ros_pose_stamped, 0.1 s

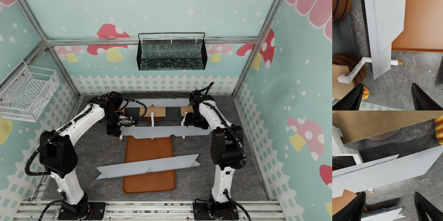R 401 -242 106, 12 -2 -99, -21 -98 0, 77. L 376 182 131, 18 0 -98, -98 -2 -18, 78. Camera -119 -75 894, 63 0 -78, 0 -100 0
right_pose: {position: {x: 0.4015, y: -0.2425, z: 0.1061}, orientation: {x: 0.992, y: -0.108, z: 0.061, w: 0.004}}
right_gripper: {position: 0.0770}
left_pose: {position: {x: 0.3758, y: 0.1818, z: 0.1310}, orientation: {x: -0.711, y: 0.697, z: -0.065, w: 0.066}}
left_gripper: {position: 0.0781}

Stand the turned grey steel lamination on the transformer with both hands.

right_pose: {position: {x: 0.4077, y: -0.2357, z: 0.1220}, orientation: {x: 0.989, y: 0.116, z: 0.086, w: 0.015}}
right_gripper: {position: 0.0777}
left_pose: {position: {x: 0.3804, y: 0.1487, z: 0.1274}, orientation: {x: -0.725, y: 0.683, z: -0.060, w: 0.069}}
left_gripper: {position: 0.0780}
